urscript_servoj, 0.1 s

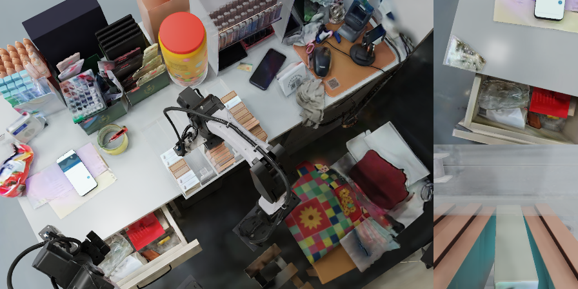R joints -4 95 76 -72 1 -83, 289 -226 112, -1 0 -100, 98 -19 -1, 39. L joints 12 77 98 -84 7 12, 276 245 298, 47 -2 -88, -1 -100 1, 92. Camera 3 46 1442, 19 -20 -96, -72 -70 1
servoj([-0.0676, 1.6638, 1.3317, -1.2620, 0.0097, -1.4400]) # right
rq_move(145) # right
servoj([0.2144, 1.3429, 1.7028, -1.4619, 0.1264, 0.2024]) # left
rq_move(0) # left

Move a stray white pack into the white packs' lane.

servoj([-0.0725, 1.6622, 1.2973, -1.2295, 0.0154, -1.4447]) # right
rq_move(141) # right
